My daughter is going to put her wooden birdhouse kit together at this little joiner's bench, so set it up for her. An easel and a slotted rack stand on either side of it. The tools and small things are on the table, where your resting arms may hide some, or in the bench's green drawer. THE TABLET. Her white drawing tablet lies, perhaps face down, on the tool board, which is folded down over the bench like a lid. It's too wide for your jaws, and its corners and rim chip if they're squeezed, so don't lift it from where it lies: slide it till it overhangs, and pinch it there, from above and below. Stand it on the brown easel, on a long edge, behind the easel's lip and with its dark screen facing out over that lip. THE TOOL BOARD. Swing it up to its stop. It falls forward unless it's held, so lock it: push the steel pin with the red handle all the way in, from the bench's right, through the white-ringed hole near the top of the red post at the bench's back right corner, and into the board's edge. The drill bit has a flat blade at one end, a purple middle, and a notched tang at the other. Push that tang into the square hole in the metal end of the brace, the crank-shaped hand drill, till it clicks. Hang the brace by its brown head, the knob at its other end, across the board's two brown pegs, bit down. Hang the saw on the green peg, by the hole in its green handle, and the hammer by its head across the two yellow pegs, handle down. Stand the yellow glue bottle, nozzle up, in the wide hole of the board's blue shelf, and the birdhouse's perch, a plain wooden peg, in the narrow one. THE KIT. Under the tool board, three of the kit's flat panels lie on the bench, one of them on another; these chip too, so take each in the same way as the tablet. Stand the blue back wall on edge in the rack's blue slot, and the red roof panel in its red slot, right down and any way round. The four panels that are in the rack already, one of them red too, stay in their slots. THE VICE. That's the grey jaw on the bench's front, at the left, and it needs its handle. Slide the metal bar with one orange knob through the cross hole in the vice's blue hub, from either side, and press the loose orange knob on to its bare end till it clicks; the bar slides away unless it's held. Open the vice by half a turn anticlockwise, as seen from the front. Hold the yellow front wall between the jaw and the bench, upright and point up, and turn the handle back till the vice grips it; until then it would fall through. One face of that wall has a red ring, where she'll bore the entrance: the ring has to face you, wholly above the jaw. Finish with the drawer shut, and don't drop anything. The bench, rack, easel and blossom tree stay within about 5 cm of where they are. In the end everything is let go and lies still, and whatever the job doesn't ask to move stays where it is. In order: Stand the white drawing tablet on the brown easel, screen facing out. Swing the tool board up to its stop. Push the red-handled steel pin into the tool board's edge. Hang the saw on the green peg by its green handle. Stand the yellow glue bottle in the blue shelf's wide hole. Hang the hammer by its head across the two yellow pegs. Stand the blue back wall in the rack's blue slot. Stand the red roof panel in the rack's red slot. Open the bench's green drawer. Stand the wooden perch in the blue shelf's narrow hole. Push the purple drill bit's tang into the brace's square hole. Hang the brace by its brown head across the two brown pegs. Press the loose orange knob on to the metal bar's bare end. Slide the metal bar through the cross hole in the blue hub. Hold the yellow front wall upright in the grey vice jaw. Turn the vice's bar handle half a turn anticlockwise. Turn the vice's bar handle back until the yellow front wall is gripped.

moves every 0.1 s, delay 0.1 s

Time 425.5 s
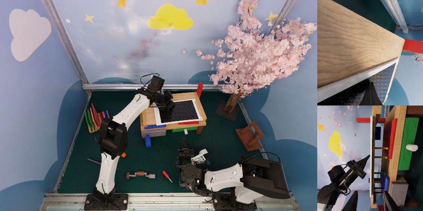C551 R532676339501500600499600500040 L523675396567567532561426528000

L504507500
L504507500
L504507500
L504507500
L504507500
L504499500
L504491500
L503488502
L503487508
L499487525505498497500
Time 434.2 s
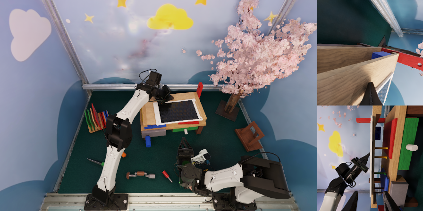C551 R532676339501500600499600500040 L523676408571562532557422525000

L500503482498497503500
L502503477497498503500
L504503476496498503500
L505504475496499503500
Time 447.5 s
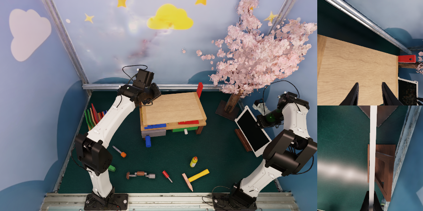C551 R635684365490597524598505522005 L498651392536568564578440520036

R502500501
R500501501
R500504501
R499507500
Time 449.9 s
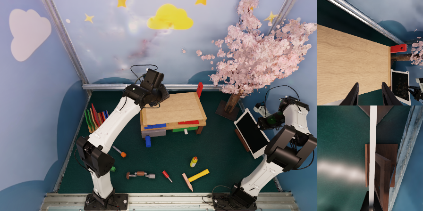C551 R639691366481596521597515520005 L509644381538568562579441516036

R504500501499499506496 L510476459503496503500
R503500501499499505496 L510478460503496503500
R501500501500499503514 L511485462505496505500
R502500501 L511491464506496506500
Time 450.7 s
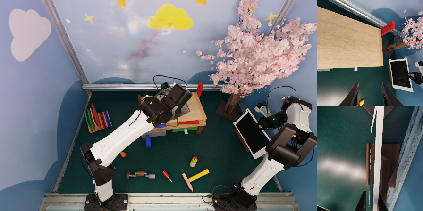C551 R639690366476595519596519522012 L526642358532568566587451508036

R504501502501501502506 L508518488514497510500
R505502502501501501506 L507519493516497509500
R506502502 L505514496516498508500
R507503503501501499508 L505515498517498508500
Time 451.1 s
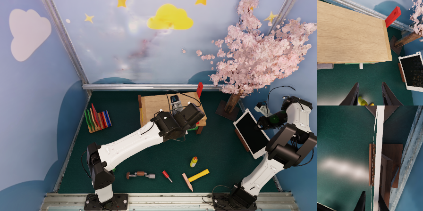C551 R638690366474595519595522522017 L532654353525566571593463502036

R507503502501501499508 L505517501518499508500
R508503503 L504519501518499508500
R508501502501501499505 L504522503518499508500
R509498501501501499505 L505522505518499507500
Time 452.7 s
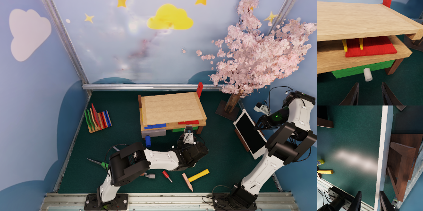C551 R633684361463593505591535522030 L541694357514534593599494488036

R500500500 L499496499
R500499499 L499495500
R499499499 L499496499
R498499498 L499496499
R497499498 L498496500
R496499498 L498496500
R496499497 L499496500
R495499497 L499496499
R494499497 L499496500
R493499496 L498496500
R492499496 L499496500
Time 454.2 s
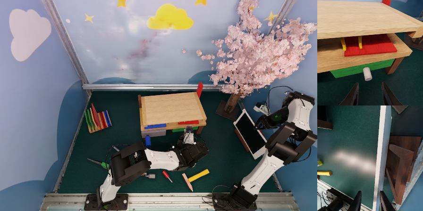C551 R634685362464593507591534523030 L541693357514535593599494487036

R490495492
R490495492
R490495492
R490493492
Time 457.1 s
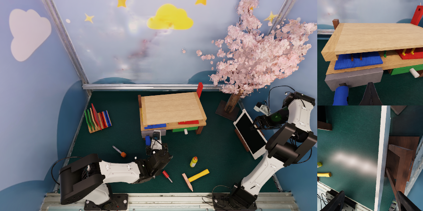C551 R633684361465593509592532522080 L498685349507519598600496494000

R495493495500500496500 L470501513511496501500
R495489495502500493500 L472502517513496500500
R496488497503500491500 L477505518512497501500
R500484501507501486500 L489501512509500501500
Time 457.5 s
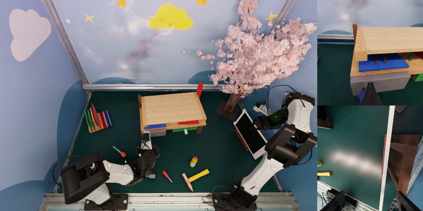C551 R631681359469595508593529522080 L485690353497511599600500503000

R504483504510502482500 L502491506507504498500
R504481507513502482491 L508488503505505497500
R508479514516502482491 L507496502502504500500
R514483522517502483494 L506500502501503501500
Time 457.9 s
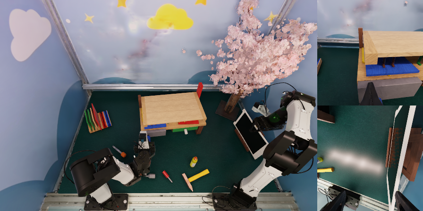C551 R625674352478597510595519523072 L484687354498505600600497502000

R515488526516502486479 L505502502500503502500
R516492528516501489479 L505503502500503502500
R515493529516501490489 L504505502499502502500
R515493529516501491500 L502504501
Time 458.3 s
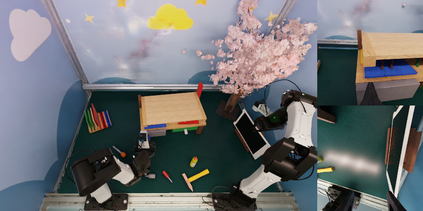C551 R624670351482598512596515522051 L485687355500504600600498500000

R514492530516501491500 L501502500
R514491530516500491500
R514491530516500491500
R514491530516500491500
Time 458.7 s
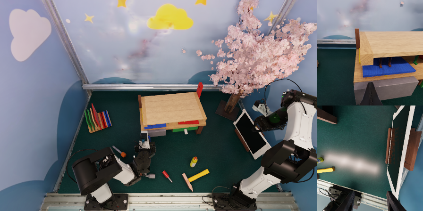C551 R622668350483598514597514522051 L485688355501504600600498499000

R516493531516500492500
R517495531515500492500
R517496532515500492500
R518496532515501492500
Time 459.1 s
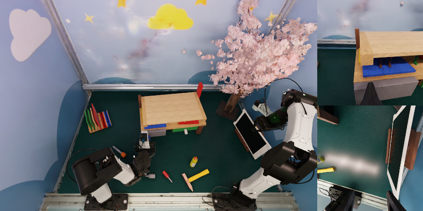C551 R622667350484598514597513522051 L485688355501504600600498499000

R518496532515501492500
R518496532515500492500
R517497530514500492500
R515497527513500493500
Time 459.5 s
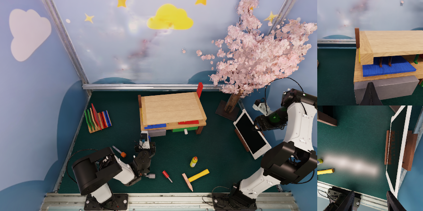C551 R623667352485597517597511522051 L485688355501505600600499499000

R513497524511500494500
R511496521510500495500
R509496517508500496500
R507497514507500497500
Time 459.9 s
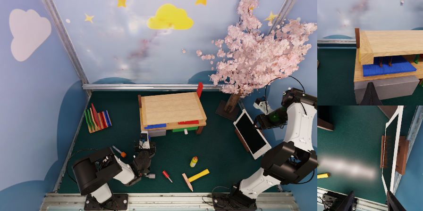C551 R625667355488597523597507523051 L485688355501505600600499499000

R505497510505500498500
R503498506503500499500
R501499502
hold
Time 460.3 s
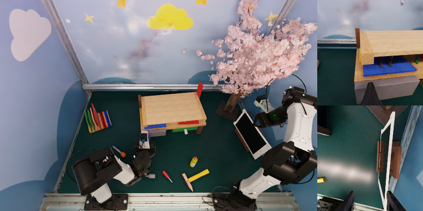C551 R626667357490596527597504523051 L485688355500505600600499500000

hold
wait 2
R507510504500500494495 L499499512
R514521508500501489495 L498500523
R520530512501501484494 L498501529
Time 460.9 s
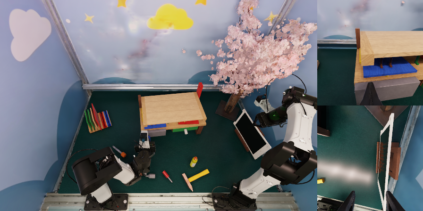C551 R626669358492596527597502523046 L484687358498504600600498502000

R526531515501502481500 L501505528499503502500
R526524516502502482500 L505503520500504502500
R525516515503503484500 L505501514500505502500
R519507511503502488500 L506495507500504502500
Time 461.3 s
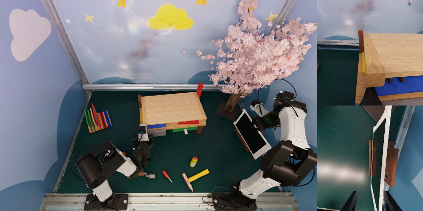C551 R631678361504596527597490523043 L483687365497505600600498503000

R514503507502502491500 L504490503500503502500
R510502504501501494500 L503479501500503502500
R507504502500501495500 L502469500
R506510500499501496500 L502455502
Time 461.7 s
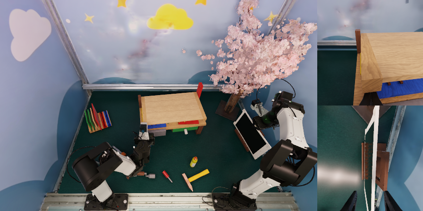C551 R633679363509595529596485522043 L483685365500507600600501500000

R505514499499501496500 L502447505502501498500
R505513500499501497500 L502455506
R505513501500501497500 L501457509
R506512502501501496500 L500460511
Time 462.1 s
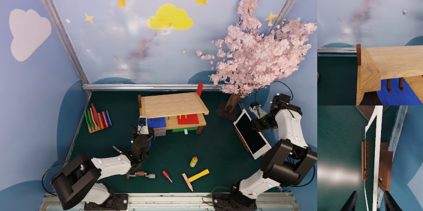C551 R633683363509595529596485522043 L483671366499506600600499501000

R506514501500501497500 L499461511
R506511501500501497500 L498456515
R508507502500501496500 L498455518
R507507501500501497500 L499457518502502499500
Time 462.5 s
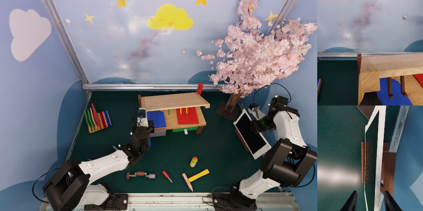C551 R633687363509595529596484522043 L483660370499508600600500501000

R507505500499501497495 L498457521503502499500
R506505499499501497495 L497458524503502500500
R505504499499501497500 L497460524503502499500
R505504499499501497488 L497461529504501499500
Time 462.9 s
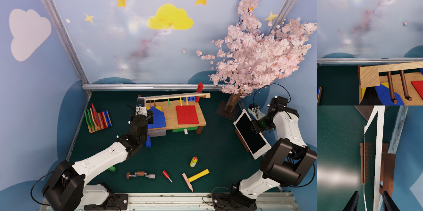C551 R633687363509595530596484522038 L482649377500507600600499500000

R505503499499501497488 L497465533503501500500
R506502499499501497494 L498470532
R507502499 L498473535502502501500
R507502499 L498476537502503501500
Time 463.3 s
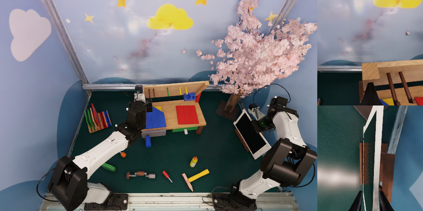C551 R634687363511595530596482521027 L480640387499506600600499501000

R506502500 L499481531502503501500
R508502500 L499484530501503501500
R511503501 L500487529
R514503503 L499490531
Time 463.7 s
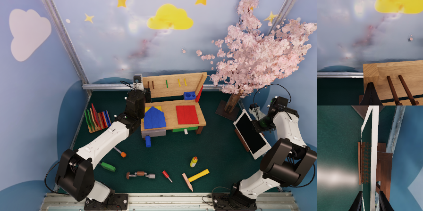C551 R635687363512595530596482520027 L478634397499505600600498502000

R515503505 L499494529
R516502507 L501499519
R516501507 L502502512
R516500507 L503502506
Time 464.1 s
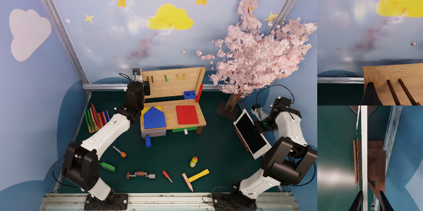C551 R639688363513595529596481519027 L478632403499505600600498501000

R516501507 L503503505
R514502507 L503503505
R512502506 L502503505
R508502505 L502502505
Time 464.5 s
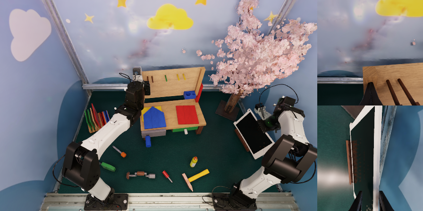C551 R643688364514595529596480519027 L478632403500505600600499500000

R506502505 L501502503
R503502504499498502500
R502502504499498502500
R501497503499498502500
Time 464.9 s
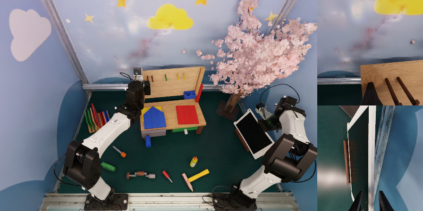C551 R645687364514595529596480519027 L478633404501506600600500499000

R500493502499498502500
R499486501
R498484499
R497484498499499502500
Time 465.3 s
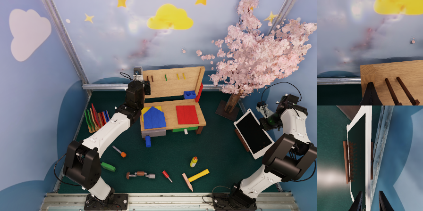C551 R645683365515594530596479519027 L478633404501506600600500499000

R496488497498499503500
R496491497498498503500
R496492498498498503500
R496494499498498503500
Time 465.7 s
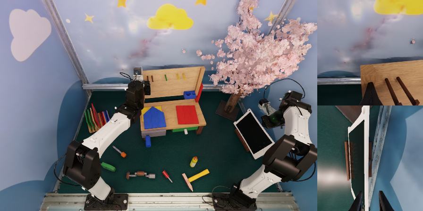C551 R645678365514594530596479520027 L478633404501506600600500499000

R496494499498499502500
R496495499499499502500
R496497500499499502500
R497499500
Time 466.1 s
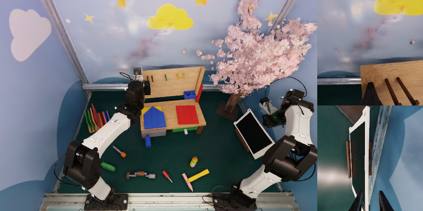C551 R644677364514595529596480520027 L478633404501505600600499499000

R498499502
R498499502
R498499502
R498499502
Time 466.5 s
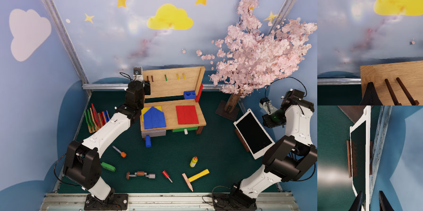C551 R644676364514595529596480520027 L478633404501505600600499499000

R498500502
R499502502
R499503501
R499502501
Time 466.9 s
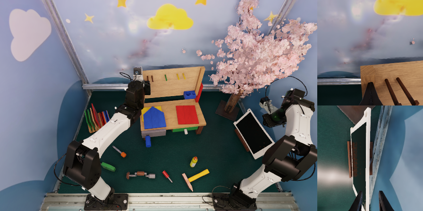C551 R644676364512595529596481520027 L478633404501505600600499499000

hold
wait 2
R487494497499497502506
R473488495498494504506
R461483493497492506500
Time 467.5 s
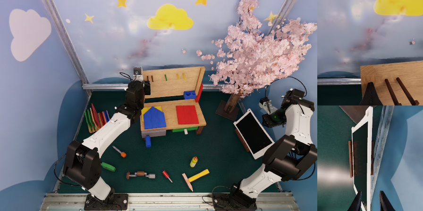C551 R642676364510596528596483522032 L478633404501505600600499499000

R467484493498494505500
R465483489498494504500
R462481486497495504500
R456478484497494504500
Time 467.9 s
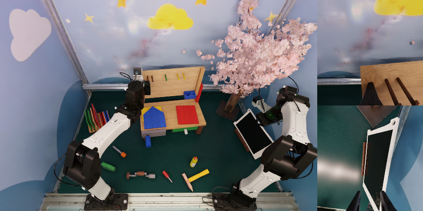C551 R631673363503597524594490531032 L478633404501505600600499499000

R465480487499496503500
R465484485498497504506
R463487484497497504506
R457487483496496503500
